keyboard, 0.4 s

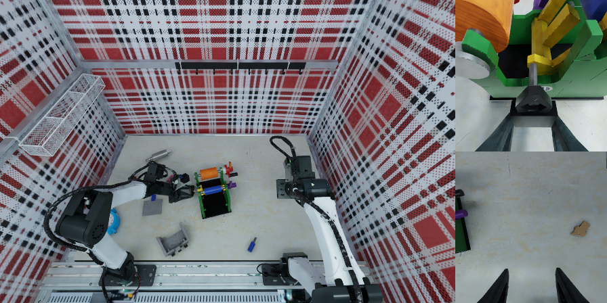R 225 677 381, -1 87 50, 100 0 1, 50. L -176 815 444, 78 60 20, 23 2 -97, 40. Camera 879, 0 76 65, 100 0 0

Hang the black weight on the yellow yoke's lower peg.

L> d5 f2 w1 i1 l4 x40
